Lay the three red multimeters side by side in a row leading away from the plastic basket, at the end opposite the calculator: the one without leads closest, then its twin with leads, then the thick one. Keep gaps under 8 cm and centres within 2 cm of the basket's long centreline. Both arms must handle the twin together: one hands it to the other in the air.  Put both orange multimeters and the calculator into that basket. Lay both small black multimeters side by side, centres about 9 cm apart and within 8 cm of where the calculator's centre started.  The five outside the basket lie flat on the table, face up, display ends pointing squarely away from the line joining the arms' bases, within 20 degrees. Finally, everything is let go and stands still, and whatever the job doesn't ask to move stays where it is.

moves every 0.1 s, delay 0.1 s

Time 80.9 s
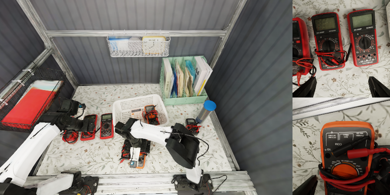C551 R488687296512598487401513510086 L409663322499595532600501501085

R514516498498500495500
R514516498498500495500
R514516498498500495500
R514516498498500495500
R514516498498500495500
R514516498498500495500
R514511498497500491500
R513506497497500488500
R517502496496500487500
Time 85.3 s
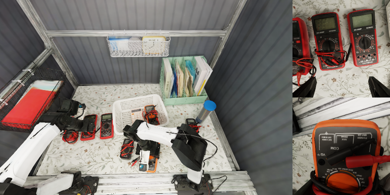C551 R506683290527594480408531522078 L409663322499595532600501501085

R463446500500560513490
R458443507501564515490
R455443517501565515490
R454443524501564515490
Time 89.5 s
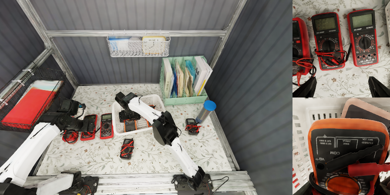C551 R469687345491599504597508523078 L409663322499595532600501501085

R491493512506500505490
R491493512506500505514
R491493512506500505510
R491493512506500505509
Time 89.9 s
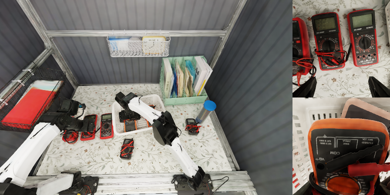C551 R468687346489599504597510523086 L409663322499595532600501501085

R496492510505500503500
R499493508504500501500
R502493506503500500500
R508481502502500498500
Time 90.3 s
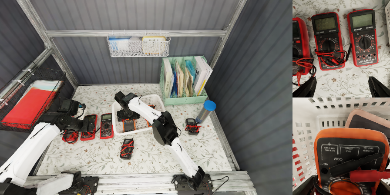C551 R466687347485599506596513523086 L409663322499595532600501501085

R512469500501500497500
R515456500
R519450497499500496500
R517457496502501498500
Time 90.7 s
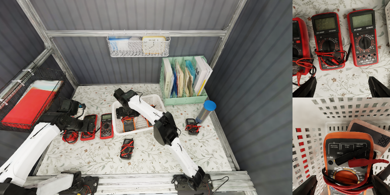C551 R464675350480597512596516524086 L409663322499595532600501501085

R515468494504502498500
R517480482506504496500
R512470478512506499500
R510458462517509498500
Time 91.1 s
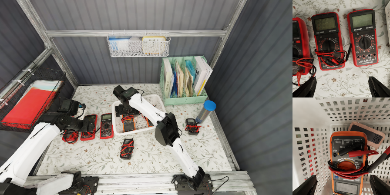C551 R466674346483598514596513524086 L409663322499595532600501501085

R506449453522512497500
R508454441524516494500
R513464433525519490500
R519490433524523485500
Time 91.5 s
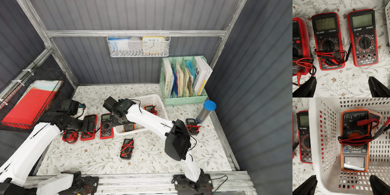C551 R462662324486593533597507521086 L409663322499595532600501501085

R523509437525526482500
R526524444525529481500
R526531451525530481500
R525539466521525481500
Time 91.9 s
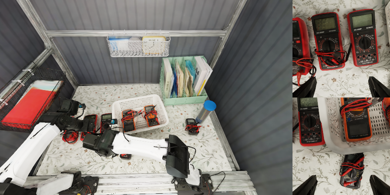C551 R460670298503586552600494505086 L409663322499595532600501501085

R523537479517520483500
R523524498513512488500
R520513511509506492500
R521500515507503493500
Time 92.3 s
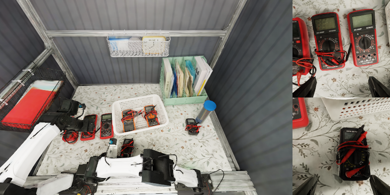C551 R461685289518580557598484492086 L409663322499595532600501501085

R521494514506502491500
R520488513506502492500
R519487513506502492500
R519487513506501492500
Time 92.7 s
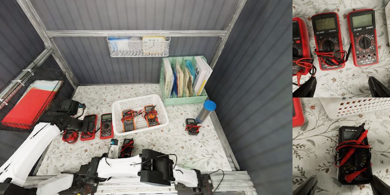C551 R461687290518580557598484491086 L409663322499595532600501501085

R519487512506501492500
R519487512506501491500
R520487512505501491500
R520488511505501491500
R517490508503501492500
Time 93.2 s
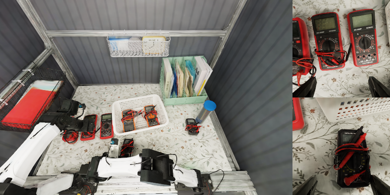C551 R463686292520577560598482490086 L409663322499595532600501501085

R514492503502501494500
R509493500500500496500
R505495499
R502497498
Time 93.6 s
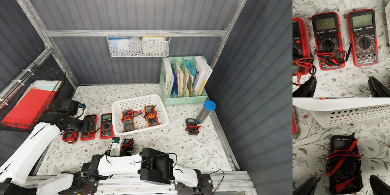C551 R466684293525575561597477489086 L409663322499595532600501501085

R500497498
R499498499
R499498499
R499499499
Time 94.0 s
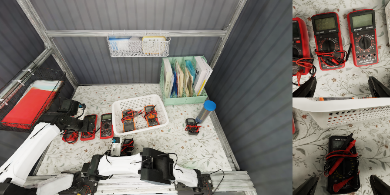C551 R467684293525575561597477489086 L409663322499595532600501501085

R498500499
R498501499
R498502499
R498502499
R498502499
R499502499
R499502499
R499502499
hold
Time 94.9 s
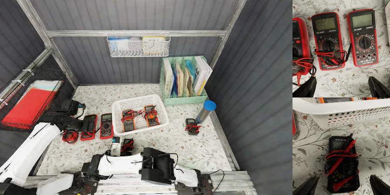C551 R466683293524575561597478489086 L409663322499595532600501501085

hold
hold
R502508501500498499500
R504515502500495499500
R505520504500496499500
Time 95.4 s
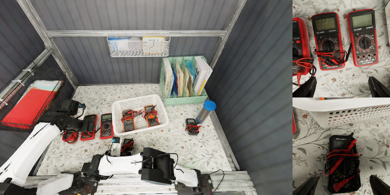C551 R467686293525575561597476490086 L409663322499595532600501501085

R502519507501497501500
R498516510501498504500
R499516511502499504500
R498509509502499503500
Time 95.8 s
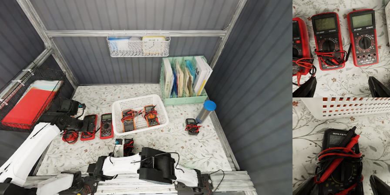C551 R470693294525575561596474493086 L409663322499595532600501501085

R495502506502499503500
R496501504
R498501504
R499501503
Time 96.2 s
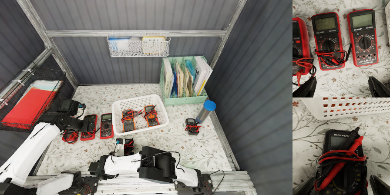C551 R469694295522576561597477494086 L409663322499595532600501501085

R500501503
R501501502
R501500502
hold
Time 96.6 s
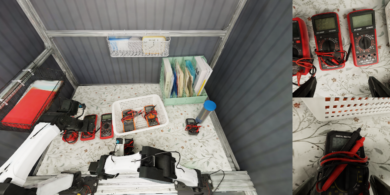C551 R468694295521576562597478494086 L409663322499595532600501501085

hold
hold
hold
hold
R501500500500500500460
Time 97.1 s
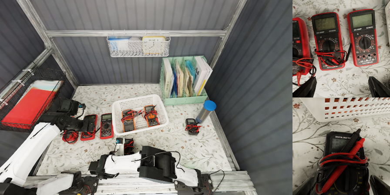C551 R469694296522576562597478493086 L409663322499595532600501501085

R501501500500500500460
R501500500500500500460
R500500499500500500460
R500501499500501500460
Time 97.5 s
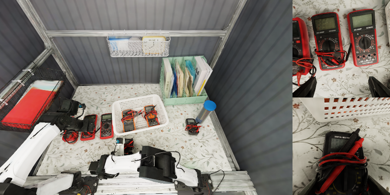C551 R469694296522575562597477493069 L409663322499595532600501501084

R501483500
R501465501501500500490
R508461499
R511461498501501501490
R526472495500502505490
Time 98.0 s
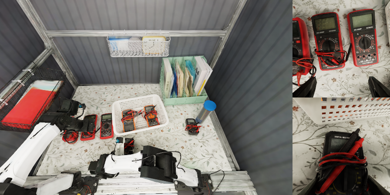C551 R470688296523575562597476493069 L409663322499595532600501501084

R541487492499502506490
R562496496499502505490
R567497502500501506490
R571495511500500507490
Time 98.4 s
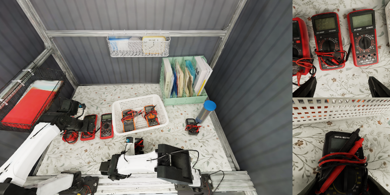C551 R492687294525575561596474493069 L409663322499595532600501501084

R572494517501498506490
R570495522501495504490
R568496525502493502490
R559495532503489501490
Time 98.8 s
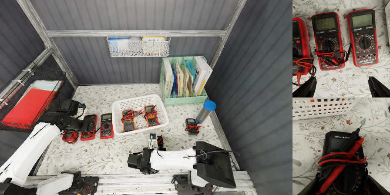C551 R522687300524577559597476492069 L409663322499595532600501501084

R552493537504486500490
R537489545506483501490
R524486550507479503490
R515484558507478503490
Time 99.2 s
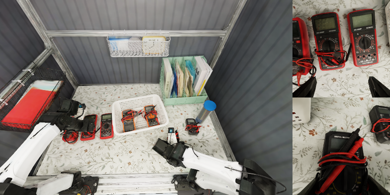C551 R544686310523576561597476494069 L409663322499595532600501501084

R510481564509477504490
R507479572510482504490
R506476577512487504490
R500487563510492504490
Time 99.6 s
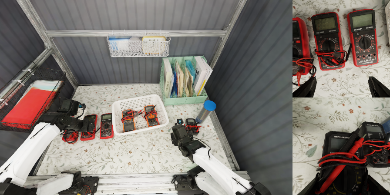C551 R556688324520578559597475499069 L409663322499595532600501501084

R495491551512495505490
R490493537514496506490
R489497529513497506490
R491501520509498505490
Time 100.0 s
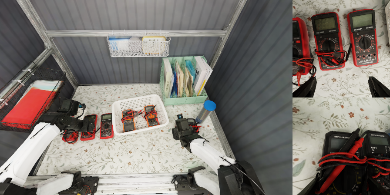C551 R558692331519578559597475501069 L409663322499595532600501501084

R492501515507498504490
R492500511505498504490
R492502507503497504490
R492501506502497504490
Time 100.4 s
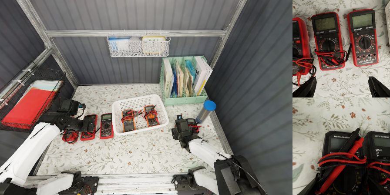C551 R557694332519577561597476501069 L409663322499595532600501501084

R492501506502497504490
R492501506502497504490
R492501506502497504490
R492501505501497504490
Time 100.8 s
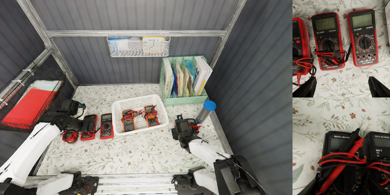C551 R557694332519576562597476500069 L409663322499595532600501501084

R493500505501497504490
R493500504501498503490
R494500503501498502490
R495499503
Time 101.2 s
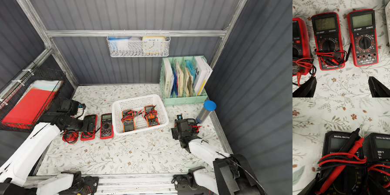C551 R557694333517576562597477501069 L409663322499595532600501501084

R497499502
R498499501
R498499501
R498499501
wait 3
R499499501500500501514
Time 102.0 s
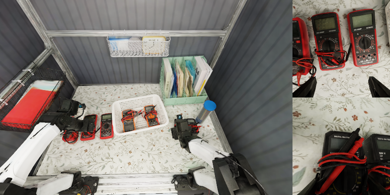C551 R557694333516576563598478501069 L409663322499595532600501501084

R499499500500500501508
R499499500500500500507
R502498501
R503498501
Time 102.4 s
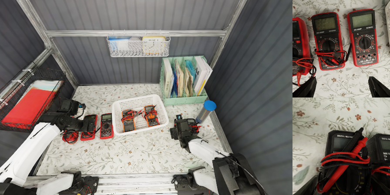C551 R555695333514577562598480503077 L409663322499595532600501501084

R503498501
R503498501
R502487497
R501476493499502499500
R499464483497502499500
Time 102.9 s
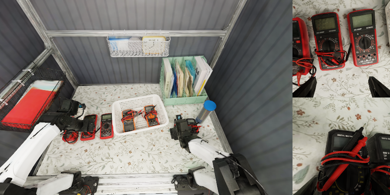C551 R555693332515578561598478504077 L409663322499595532600501501084

R497457475496503499500
R498458468485501504504
R500463463475499508500
R503467467467500513509
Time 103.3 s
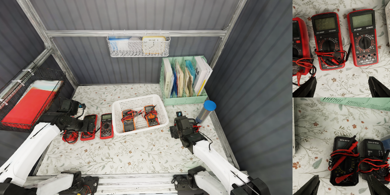C551 R553675329512580559598481506080 L409663322499595532600501501084

R503472468463501517506
R503483476468501515500
R502488482476501512500
R500494488487500508500
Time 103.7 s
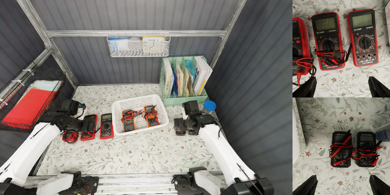C551 R556665327503593536600495504085 L409663322499595532600501501084

R500496495495500504500
R500499497
R500499498
hold
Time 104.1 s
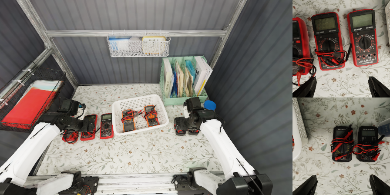C551 R555664326501595532600498504085 L409663322499595532600501501084

hold
hold
hold
hold
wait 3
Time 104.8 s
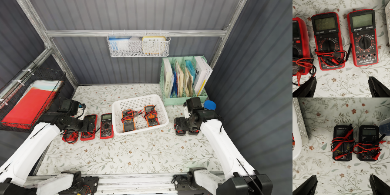C551 R555664325500595532600499504085 L409663322499595532600501501084

hold
hold
L495503508499498501500
L489506517498496502500
L478512535494493504500
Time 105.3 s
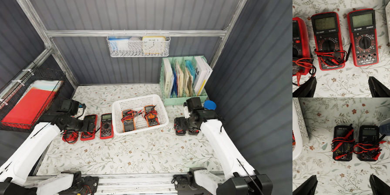C551 R555664325500595532600499504085 L409665322499596529600501501084

L468514551492490506500
L459518558489488508500
L456522556485488509500
L456522553484488509500
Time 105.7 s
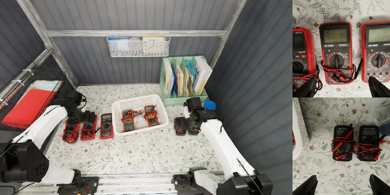C551 R555664325500595532600499504085 L399672340492598516599506511084

L458520552483488509500
L462520541484489506500
L465521530485490504500
L467528514487491502500
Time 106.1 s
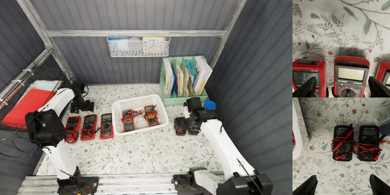C551 R555664325500595532600499504085 L387680360486599503597513519084

L469534507490492500500
L478534502494494500500
L486530503497496501500
L494518502
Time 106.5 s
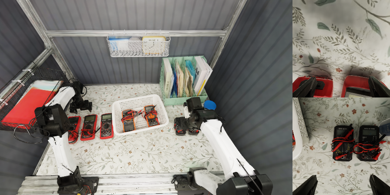C551 R555664325500595532600499504085 L380689363486599495596514524084

L497511498498499501500
L498509494497499501500
L498507494497499501500
L498507494497499501500
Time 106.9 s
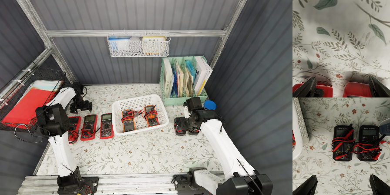C551 R555664325500595532600499504085 L380691363486599497596514525084

L498506495497499501500
L498506495497499501500
L498505495497499501500
L498505495497499501500
L498505495497499501500
L499505495
